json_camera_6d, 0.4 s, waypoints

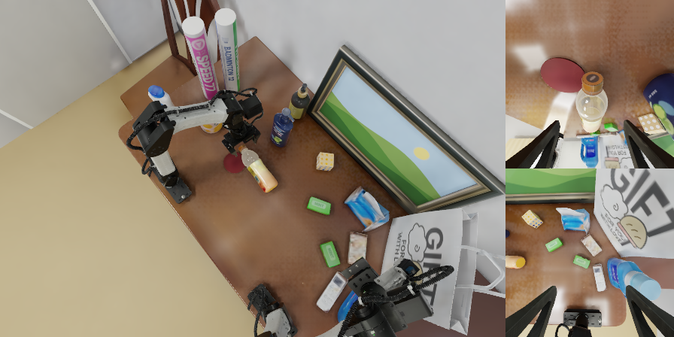R 310 285 712, 36 -6 93, 65 73 -20, 94. L -31 -81 1049, 20 52 83, 81 -56 16, 85. Camera 1083, 0 -28 -96
{"right": {"position": [0.310, 0.285, 0.712], "rotation": [0.670, -0.679, -0.301, 0.650, 0.732, -0.204], "gripper": 0.094}, "left": {"position": [-0.031, -0.081, 1.049], "rotation": [-0.550, -0.646, 0.529, 0.811, -0.563, 0.156], "gripper": 0.085}}

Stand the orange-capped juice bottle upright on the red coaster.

{"right": {"position": [0.310, 0.285, 0.712], "rotation": [0.670, -0.679, -0.301, 0.650, 0.732, -0.204], "gripper": 0.094}, "left": {"position": [-0.009, -0.067, 1.070], "rotation": [-0.542, -0.642, 0.543, 0.809, -0.573, 0.132], "gripper": 0.086}}
